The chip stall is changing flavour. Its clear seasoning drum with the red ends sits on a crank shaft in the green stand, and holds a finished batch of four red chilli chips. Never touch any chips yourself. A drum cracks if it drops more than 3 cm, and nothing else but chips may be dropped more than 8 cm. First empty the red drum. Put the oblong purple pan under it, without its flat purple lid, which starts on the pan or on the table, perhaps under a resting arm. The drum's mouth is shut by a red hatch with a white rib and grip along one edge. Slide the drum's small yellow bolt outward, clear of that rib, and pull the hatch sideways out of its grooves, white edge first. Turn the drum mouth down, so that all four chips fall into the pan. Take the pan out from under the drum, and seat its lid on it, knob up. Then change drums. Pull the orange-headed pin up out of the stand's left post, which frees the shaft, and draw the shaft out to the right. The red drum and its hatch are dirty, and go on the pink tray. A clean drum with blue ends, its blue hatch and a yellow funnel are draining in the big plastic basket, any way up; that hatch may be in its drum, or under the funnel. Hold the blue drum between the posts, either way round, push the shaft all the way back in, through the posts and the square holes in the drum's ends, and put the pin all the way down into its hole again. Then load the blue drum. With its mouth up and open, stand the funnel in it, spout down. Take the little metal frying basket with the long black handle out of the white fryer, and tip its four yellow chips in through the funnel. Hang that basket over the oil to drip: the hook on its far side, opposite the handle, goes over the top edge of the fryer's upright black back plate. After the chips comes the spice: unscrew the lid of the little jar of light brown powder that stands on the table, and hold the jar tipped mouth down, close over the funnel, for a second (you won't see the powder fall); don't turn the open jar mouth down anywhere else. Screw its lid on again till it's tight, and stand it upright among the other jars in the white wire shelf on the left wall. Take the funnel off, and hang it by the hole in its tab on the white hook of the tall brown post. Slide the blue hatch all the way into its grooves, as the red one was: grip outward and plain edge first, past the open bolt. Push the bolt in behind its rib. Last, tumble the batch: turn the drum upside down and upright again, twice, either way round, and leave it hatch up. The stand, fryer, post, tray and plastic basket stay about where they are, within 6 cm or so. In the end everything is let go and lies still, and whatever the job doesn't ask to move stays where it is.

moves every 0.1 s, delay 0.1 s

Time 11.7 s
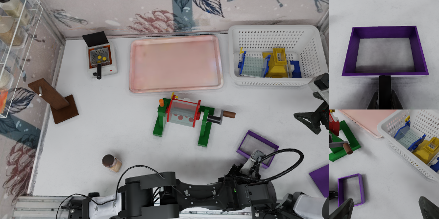C566 R593678324452571550573502568094 L558723289540568562583501445016

L499500500500500500485
L499496500
L499491500
L499479500
L498466500
L492449500501499499490
L486433501502498497490
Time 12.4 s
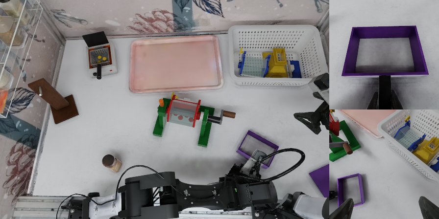C566 R593678324452571550573502568094 L558723289539568562583502445016

L479415503504497494490
L486424505505497491490
L481422506506495490490
L474426506507494492490
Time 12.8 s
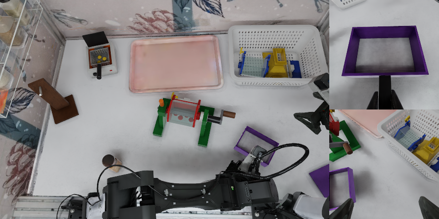C566 R593678324452571550573502568094 L553707288539569561583502444016

L464424506508492494490
L471435507508493493490
L468438505510490492490
L462445501510488492490
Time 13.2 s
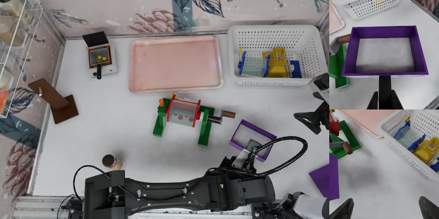C566 R593678324452571550573502568094 L546692288539567563585501447016

L453459494510485494490
L450465488511484493490
L458470490511485493490
L459479491511484493490
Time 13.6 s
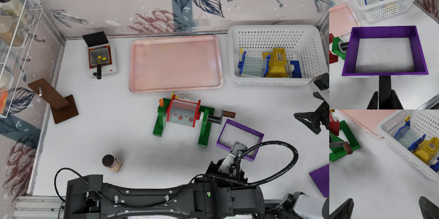C566 R593678324452571550573502568094 L536686286534565568589502454016

L458486492511483492490
L453491489511482493490
L463486494510486493490
L464487497510487492490
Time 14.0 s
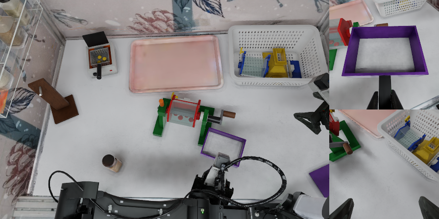C566 R593678324452571550573502568094 L524689279525563574594504465016

L462492499510488492490
L457497497510488493490
L457503498508491495490
L459506502507493495490
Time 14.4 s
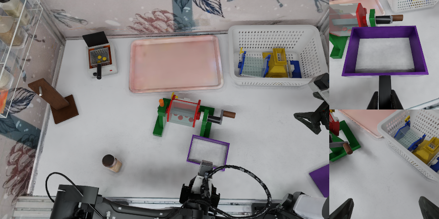C566 R593678324452571550573502568094 L516693277520562576596502473016

L460508505506494496490
L474498505506496495490
L480502505504499494490
L480508506502501495490
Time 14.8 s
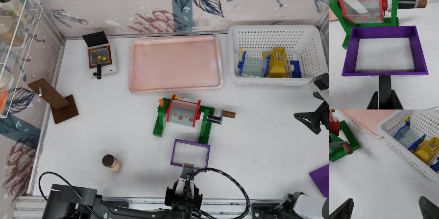C566 R593678324452571550573502568094 L503702276513562577598504479016

L473517507500502497490
L480512506500502498490
L484511507500502497490
L487510508500502497490
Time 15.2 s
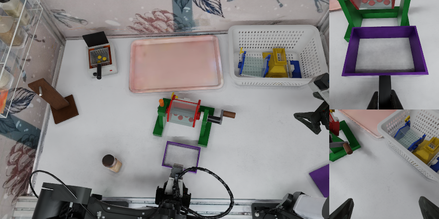C566 R593678324452571550573502568094 L495710277514565575597504478016

L485510508500503497490
L487508508500503498490
L491504507501502498490
L495500506502502497490
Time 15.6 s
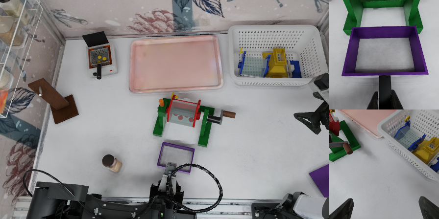C566 R593678324452571550573502568094 L490716278515569571597504476016

L497498508503501497490
L497497510503501498490
L497496512504500498490
L497496512504501498490
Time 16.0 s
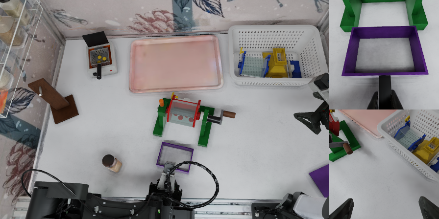C566 R593678324452571550573502568094 L489719279516570570597503475016

L497497511504501498490
L498495510504501498490
L500493509505500498490
L500492508505500498490
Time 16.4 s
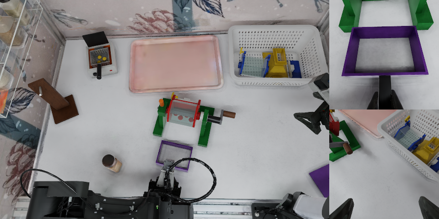C566 R593678324452571550573502568094 L489721281516571569597503474016

L498492507505500498490
L497492506505500499490
L496492506505500499490
L496492506505500499490
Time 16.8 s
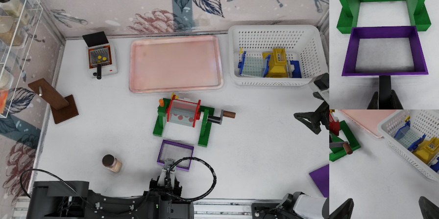C566 R593678324452571550573502568094 L490721282517570569596502474016

L496492505505499499490
L496492505504499499490
L496492506504499499490
L496492506505499499490
L496491506505499499490
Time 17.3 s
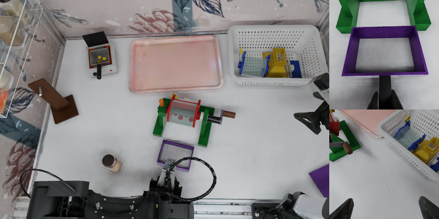C566 R593678324452571550573502568094 L490721282517571569596503474016

L496491505505499499490
L496491505505499499490
L496491505505499499490
L496491506505499499490
L496491505505499499490
L496491505505499499490
L496492505505499499490
L496491505505499499490
L496491505505499499490
L496491505505499499490
L496491505505499499490
L497491505505499499490
L497492505505499499490
L497495505504499500490
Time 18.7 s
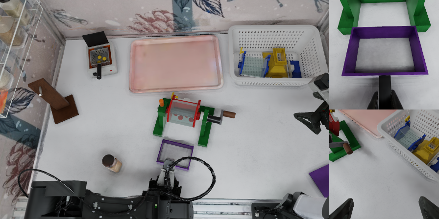C566 R593678324452571550573502568094 L489720282517570569596502474016

L497496504504499500490
L498496504503500500490
L498496504503500500490
L498496504503500500490
L500497506503499499490
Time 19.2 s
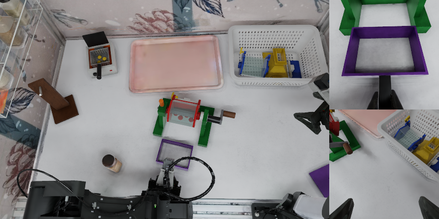C566 R593678324452571550573502568094 L489720282517570570596502474016

L501498508503499499490
L503500515
L505502520503500499490
L507504525
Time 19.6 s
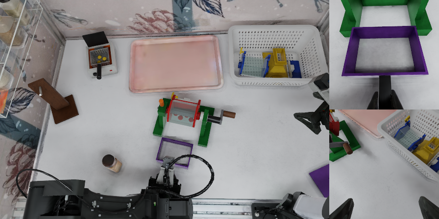C566 R593678324452571550573502568094 L489719284517569570597501475016

L510505526501503500490
L512505526500503500490
L514505525500504499490
L514504525500504499490
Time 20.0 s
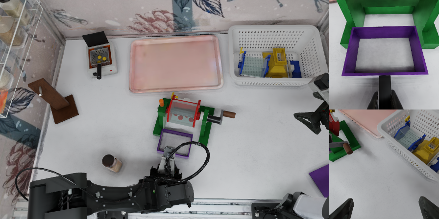C566 R593678324452571550573502568094 L490720292516568572597502477016

L515503526500504499490
L515501526500503498490
L516499525500503498490
L516498522501502497490
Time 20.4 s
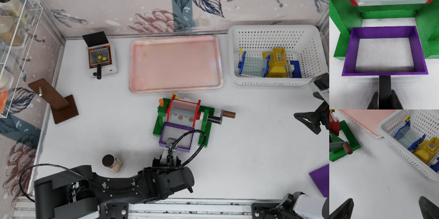C566 R593678324452571550573502568094 L491722300516569571597503475016

L515497519501502497490
L514498516501502497490
L514497515501502496490
L514497515501501496490
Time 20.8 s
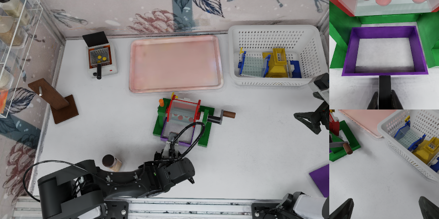C566 R593678324452571550573502568094 L492722305516569571597504474016

L514497513501501496490
L514499512501501496490
L514501511501501496490
L513501509500501496490
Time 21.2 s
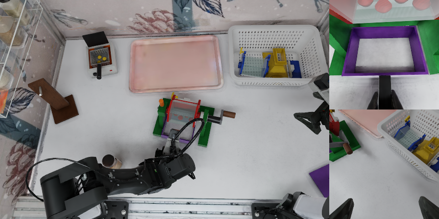C566 R593678324452571550573502568094 L493722307516569571597504474016

L512501507500502496490
L511501505500502496490
L511501504500502496490
L511500503500502496490
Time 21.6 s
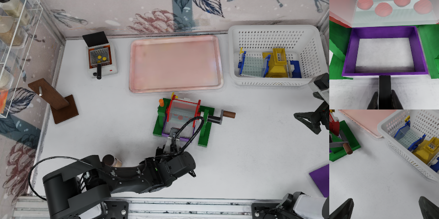C566 R593678324452571550573502568094 L494723309516568572597504475016

L511500503499502496490
L511500502499502496490
L511500502499502497490
L511500502499502496490
L511500503499502496490
L511500502499502497490
L511500502499502496490
L511500502499502497490
L511500502499502497490
L511500503499502496490
R495502500500498500500 L511500503499502496490
R490503500500496500500 L511500502499502496490
R476509501499491498490 L511500502499502497490
R464514501498487498490 L511500502499502497490
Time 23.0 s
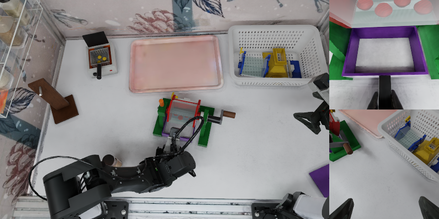C566 R592678324451571550572502569092 L494723309516568572597504475016

R469514499498489498494 L511500502499502497490
R471516498498489497489 L511500502499502497490
R470518499498489496489 L511500502499502497490
R466519499497488495494 L510500502499502497490
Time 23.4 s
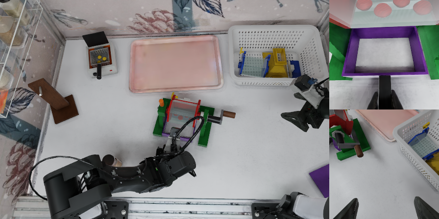C566 R581680325445572542561501579077 L494723309516568572597504475016

R462521499497486495489 L508500501500501497490
R463522500497487495489 L505500501
R466522500496488495494 L504500500
R465523500496488495489 L503500500
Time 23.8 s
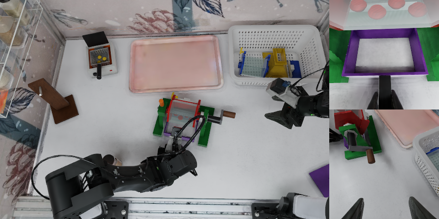C566 R568685326441575531546500589064 L496723309517568571597503474016

R465522500497487495489 L503500500
R467520501497488495494 L503500500
R468523502498490496500 L503500500
R470525504499493496500 L503499500
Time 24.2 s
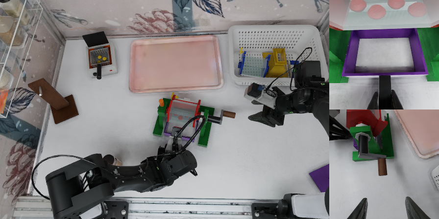C566 R557690325440577520533502594054 L496723309517568571597502474016

R481518505500497497500 L502499500
R488517504 L502499500500501499531
R494516503 L502499500500501499531
R497514501 L502500500500501499524
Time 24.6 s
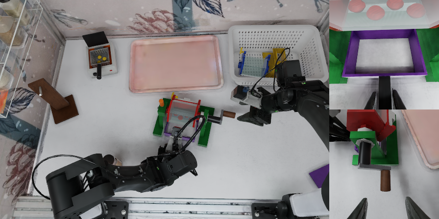C566 R549695327440578515526501597054 L496723310518567571596501474033

R498512499 L499502499
R499509498 L498503498
R500509497 L497504497
R500509496 L496504497
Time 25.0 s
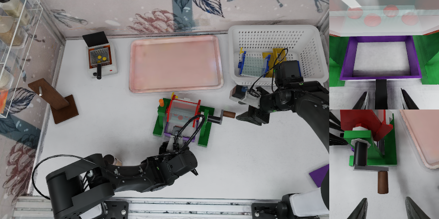C566 R548696328440578516527500596054 L498722310520566572596500474045

R500509496 L496504497498500502500
R500508496 L495501494498500502500
R500508496 L494498491498500502500
R500508496 L493494486498500502500
R500508496 L492489483
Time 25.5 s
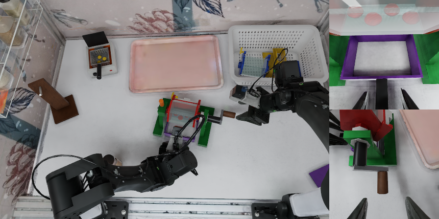C566 R548696328440578516527500596054 L497722310520567572596500474045

R500508496 L492488482
R500508496 L489491484498499503500
R500506497 L488497488498499504500
R500503499 L488498489498499504500
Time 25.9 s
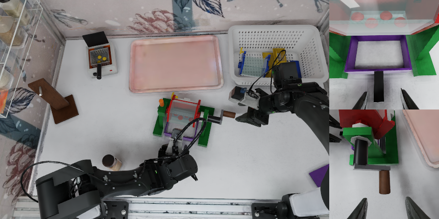C566 R548698327441579515527502596054 L497718306521567571596499473045

L489497490499499503500
L490495489
L490494489
L490496490499499503500
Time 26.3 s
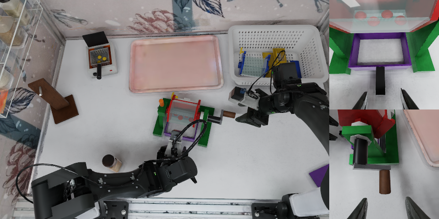C566 R548698327441579515527502596054 L497716304521567571596499473045

L490498492499499503500
L491499493499499503500
L492499494
L493499495
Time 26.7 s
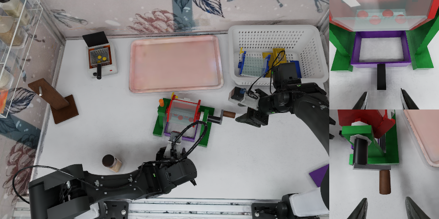C566 R548698327441579515527502596054 L496716303520568571596500473045

L493499496
L494499496
L494498496
L494498496
L494499496
L494498496
L494498496
L494498496
L494498496
L494498496
L495499497
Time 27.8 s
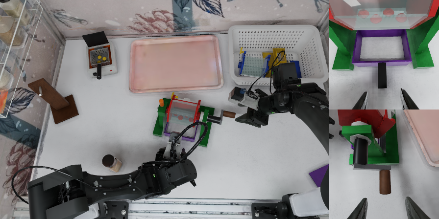C566 R548698327441579515527502596054 L495715302520568571596500473045

L495501498
L496503499
L497502499
L497502499
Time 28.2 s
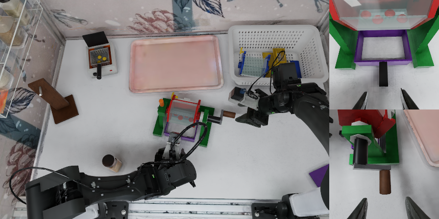C566 R548698327441579515527502596054 L495715302519568571596501473045

L497502499
L498502499
L498502499
L498502499
L498502499
L498502499
L498502499
L498502499
L498502499
R499501500 L498502499
R497503501 L498502499
R492509502 L498502499
R489514503 L498502500
R487516505
R486516507
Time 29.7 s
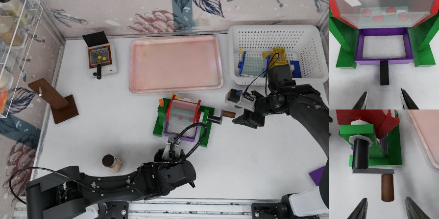C566 R545701327441580513526503596054 L494715302519568571596501473045

R488512509
R490510509503501500500
R495505508503501500500
R497503507
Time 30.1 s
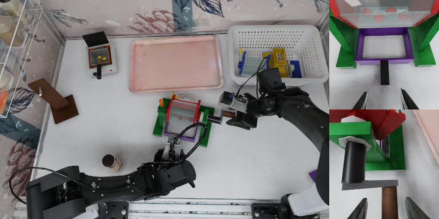C566 R541706328441580513526503597054 L494715302519568571596501473045

R499500505
R500500503
R500500502501501500460
R500500502501501500460
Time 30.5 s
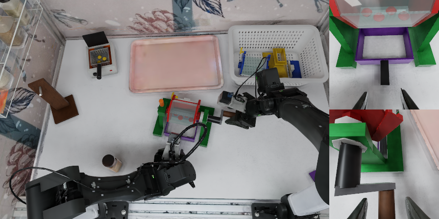C566 R541707329441580515526502596044 L494715302519568571596501473045

R500499502501500500465
R500499502501500500480
R500499502501500500480
R500499502501500500480
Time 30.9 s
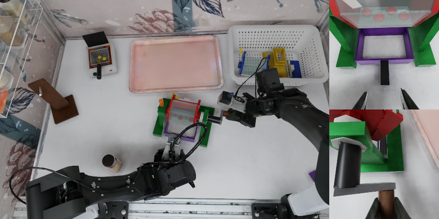C566 R541707329441580515527502596021 L494715302519568571596501473045

R500497503
R501494504
R501488507
R502483511
R502475512
R502471511
R500466506503500501490
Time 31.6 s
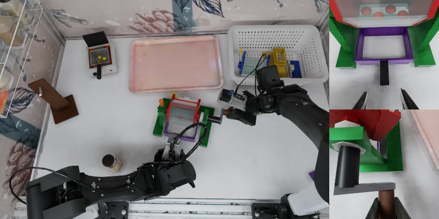C566 R541705329442581513526504596021 L494715302519568571596501473045

R499462501503500502490
R498461494504500502490
R497457490505500502490
R496458483504500502490
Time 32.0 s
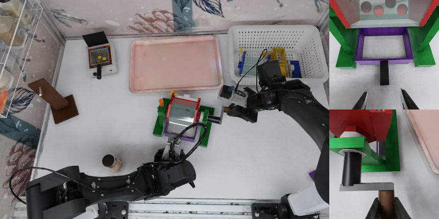C566 R541701330443581513527504596021 L494715302519568571596501473045

R494462476502500503490
R493471471499500503490
R493478468498500503490
R494486474497500503490
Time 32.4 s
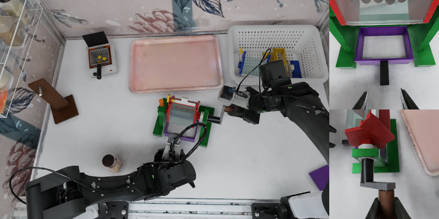C566 R540692326444581518527497596021 L494715302519568571596501473045

R494491474496500504490
R494495475496500504490
R494496477495500504490
R494497477494499503490
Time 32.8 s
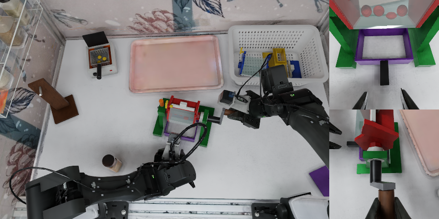C566 R539690323444580521527494596021 L494715302519568571596501473045

R495499479493499503490
R495500480493499503490
R495500480493499503490
R495500481493499503490
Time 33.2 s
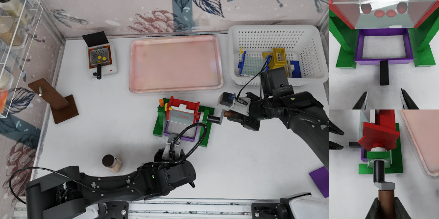C566 R539690322443580521527494596021 L494715302519568571596501473045

R496500482493499503490
R496500482493499503490
R496500482493499502490
R496500485493499502490
R497500488493499502490
R498500491493499502490
R498500493493499503490
R498500494493499503490
R498500495493499502490
